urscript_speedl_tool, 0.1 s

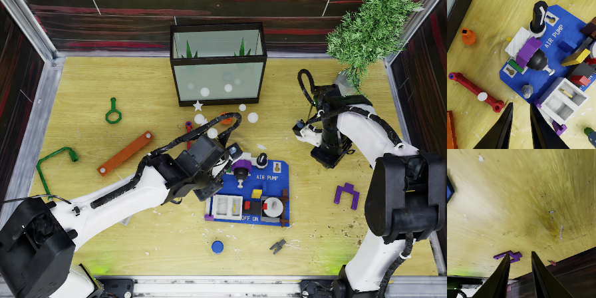R 304 802 334, 23 97 -7, 66 -10 74, 33. L -22 773 276, 29 90 33, 56 12 -82, 25. Camera 857, 1 91 42, 100 -1 0

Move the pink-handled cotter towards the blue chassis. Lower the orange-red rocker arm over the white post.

speedl(in_tool([-0.057, 0.085, 0.052, -0.26, -0.05, 1.23]), a=5) # right
rq_move(160) # right
speedl(in_tool([0.017, -0.113, 0.009, 0.09, -0.46, -1.16]), a=5) # left
rq_move(166) # left
